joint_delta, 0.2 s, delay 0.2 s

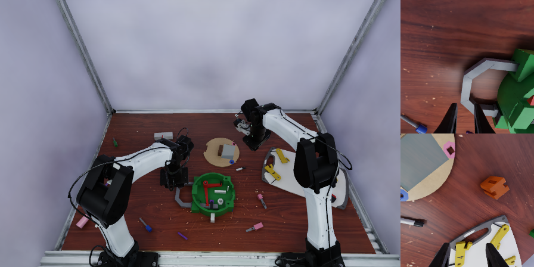R joints 20 124 108 -64 11 -22, 443 -169 98, 22 -11 -97, 64 -73 23, 39. L joints -29 98 65 -56 0 -34, 262 161 63, 1 0 -100, 9 -100 0, 22. Camera -155 47 862, 66 2 -75, 1 -100 -2

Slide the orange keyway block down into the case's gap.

R463562578494480694501 L500500500500500500499
